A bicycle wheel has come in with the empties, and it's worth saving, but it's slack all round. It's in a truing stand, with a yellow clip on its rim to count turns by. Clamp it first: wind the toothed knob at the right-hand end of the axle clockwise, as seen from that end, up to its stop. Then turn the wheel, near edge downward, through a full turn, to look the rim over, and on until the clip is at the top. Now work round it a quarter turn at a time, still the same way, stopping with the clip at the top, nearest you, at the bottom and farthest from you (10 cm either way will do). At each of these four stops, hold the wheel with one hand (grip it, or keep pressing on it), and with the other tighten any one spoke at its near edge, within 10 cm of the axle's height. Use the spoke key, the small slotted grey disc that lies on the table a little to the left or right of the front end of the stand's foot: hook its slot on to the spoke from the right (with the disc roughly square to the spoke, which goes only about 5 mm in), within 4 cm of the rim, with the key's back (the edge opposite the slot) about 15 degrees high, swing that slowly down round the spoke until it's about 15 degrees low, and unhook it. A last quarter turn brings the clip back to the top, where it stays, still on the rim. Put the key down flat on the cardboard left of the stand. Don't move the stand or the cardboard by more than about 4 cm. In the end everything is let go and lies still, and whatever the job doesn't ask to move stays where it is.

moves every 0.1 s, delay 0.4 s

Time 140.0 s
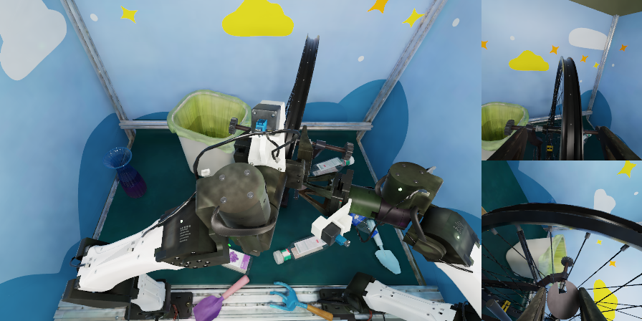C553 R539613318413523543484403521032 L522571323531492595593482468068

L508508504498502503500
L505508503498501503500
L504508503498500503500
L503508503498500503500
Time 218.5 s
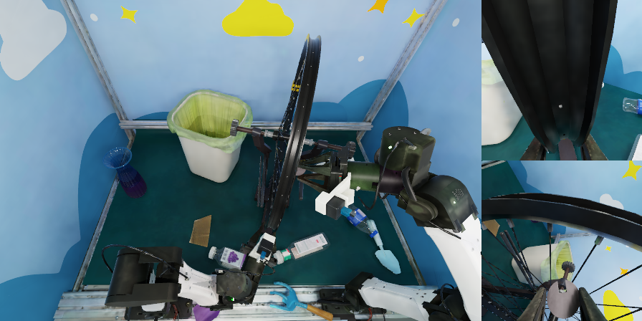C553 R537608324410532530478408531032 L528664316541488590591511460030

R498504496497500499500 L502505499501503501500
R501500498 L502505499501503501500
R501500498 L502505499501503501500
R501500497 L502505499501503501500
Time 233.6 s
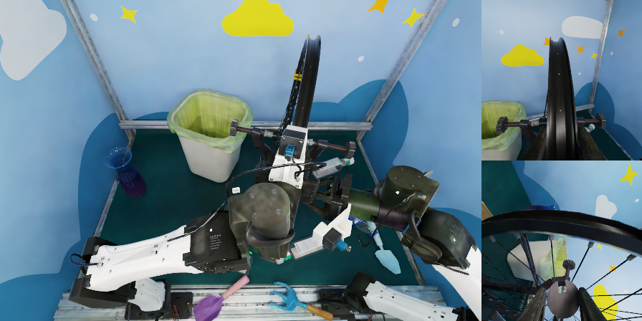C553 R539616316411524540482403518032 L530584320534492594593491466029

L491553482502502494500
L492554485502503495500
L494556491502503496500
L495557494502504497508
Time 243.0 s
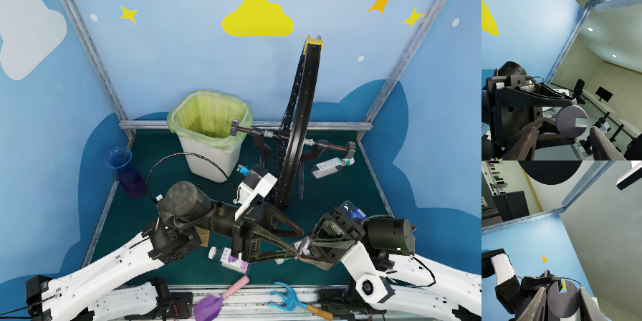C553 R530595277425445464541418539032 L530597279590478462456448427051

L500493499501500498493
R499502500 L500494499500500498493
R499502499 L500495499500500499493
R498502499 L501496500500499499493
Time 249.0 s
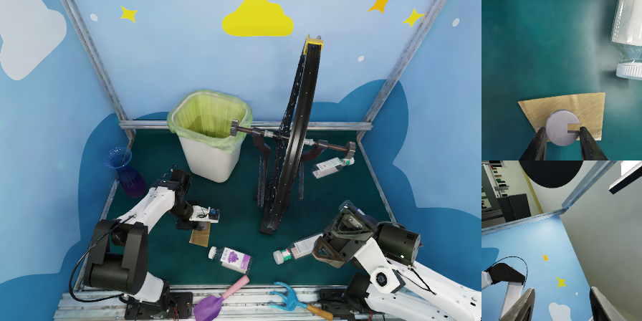C553 R540602282426445462542418538053 L474708332541591497488502401031

L502499489494501498500
L502499489494501498500
L502499491495500498500
L502499494496500498500
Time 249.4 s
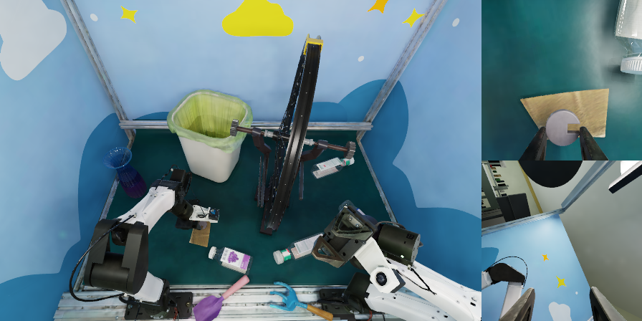C553 R540602282426445463542418539053 L473709333539592498486503401031

L502499497
L502499499
hold
hold
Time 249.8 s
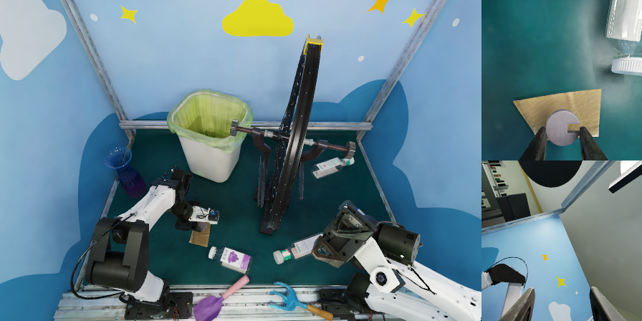C553 R540602282426445463542418539053 L473709330540592493485499401031

hold
hold
L498504502
L497508504
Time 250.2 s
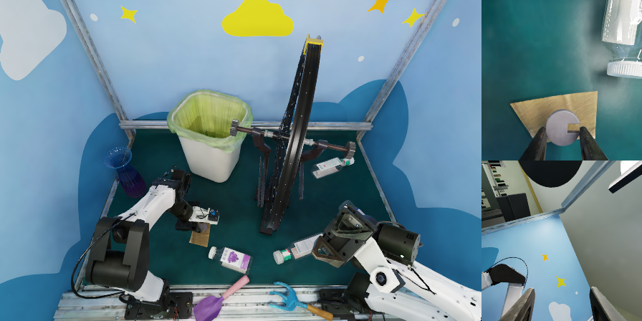C553 R540602282426445463542418539053 L474708330541591492485498401031

L495516506
L493522509
L495523508
L496522504
L499517502
L499513501
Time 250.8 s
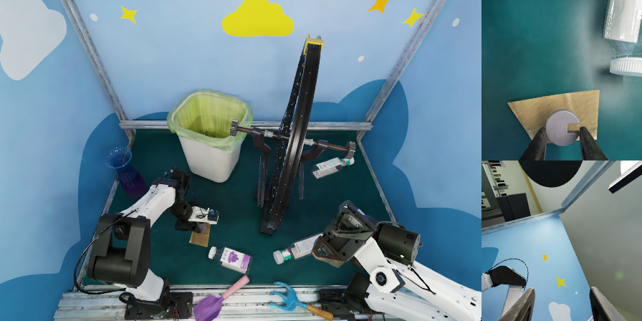C553 R540602282426445463542418539053 L473711331541591491486496401031

L499509501502500500519
L499507500502500500519
L499506499501500501512
L499505498
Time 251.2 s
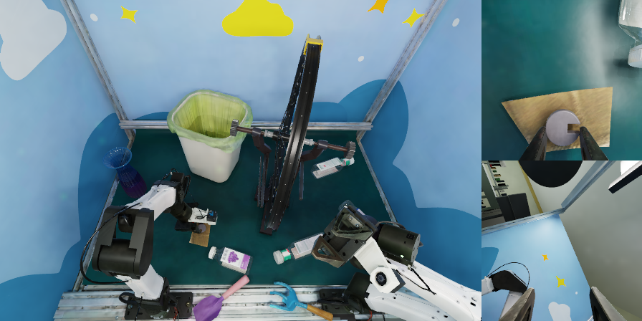C553 R540602282426445463542418539053 L472716332541591491485497401031

L499505497
L499505497
L499504497
L499503499
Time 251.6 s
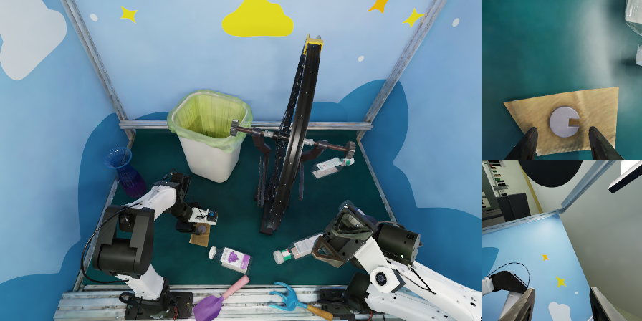C553 R540602282426445463542418539053 L472716333541591492485498401049

hold
hold
hold
L498495500
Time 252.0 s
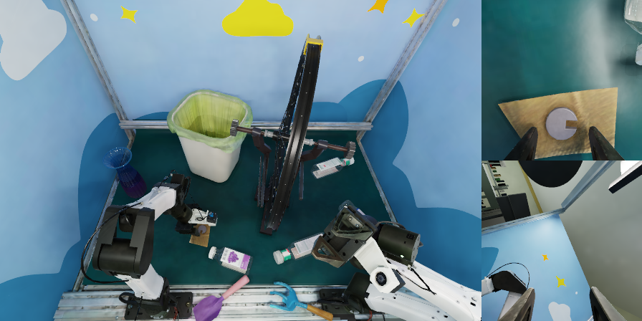C553 R540602282426445463542418539054 L472717332541591492485498401049

L498490500
L497476500
L496462501
L496449502
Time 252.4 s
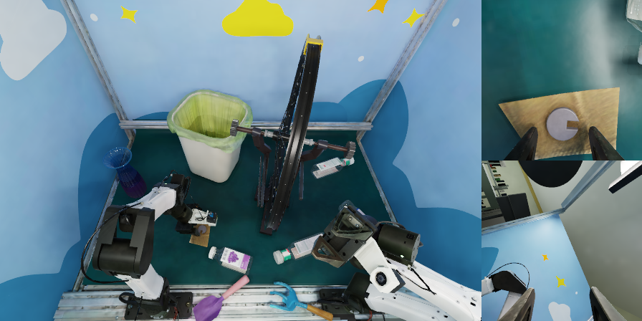C553 R540602282426445463542418539054 L472718332541591493485499401049

L494444500
L493446495
L493449492497501501500
L494460490497501501500
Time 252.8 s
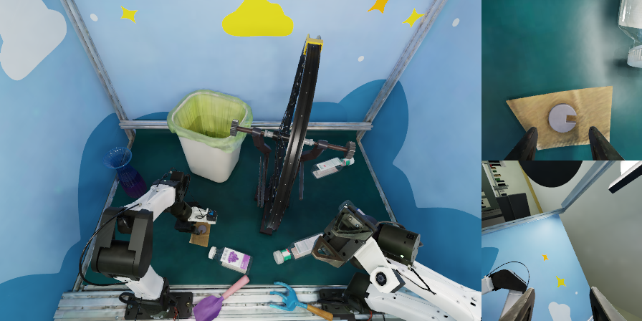C553 R540602282426445463542418539054 L472712333541591493485499401049

L494469489497501501500
L495480489
L496486492
L496489495
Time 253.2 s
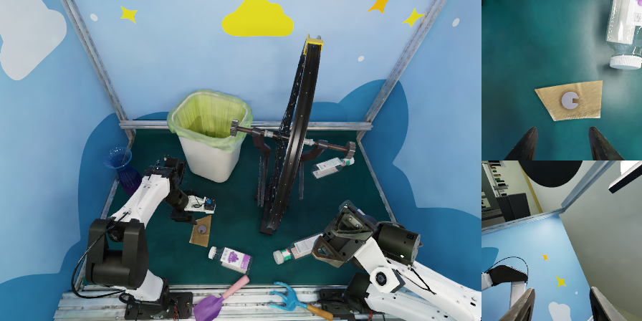C553 R540602282426445463542418539054 L471697335541591495486501401049

L497490497
L497491499
L498492500
L498495500
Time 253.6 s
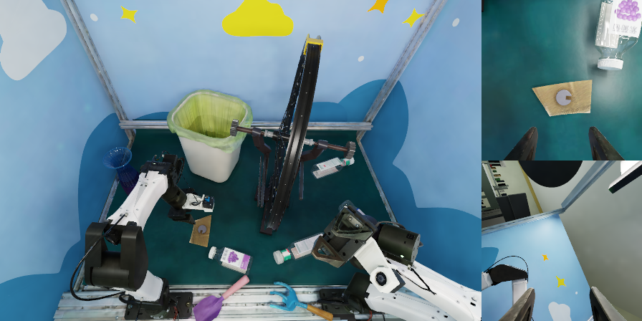C553 R540602282426445463542418539054 L471693333541591492485497401049

L499498499
hold
hold
hold
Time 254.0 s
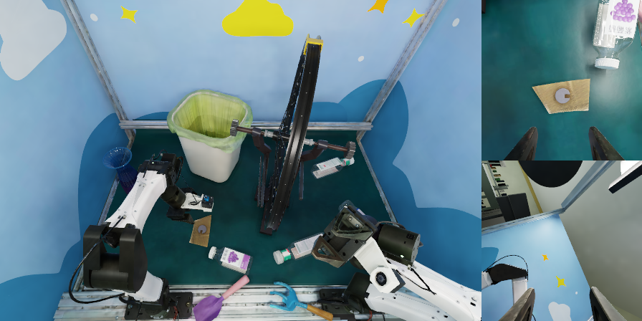C553 R540602282426445463542418539054 L470691333540591492485498401049

hold
hold
hold
hold
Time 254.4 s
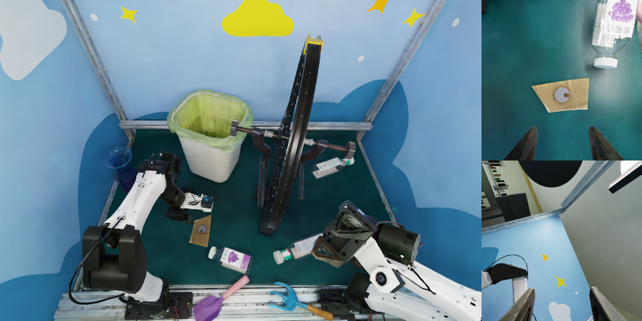C553 R540602282426445463542418539054 L470691332540591492485498401049

hold
hold
hold
hold
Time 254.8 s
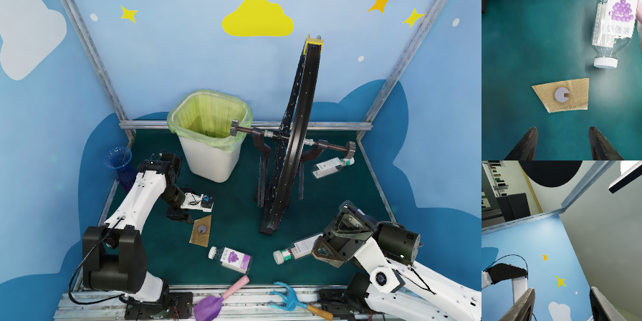C553 R540602282426445463542418539054 L470691332540591492485498401049

hold
hold
hold
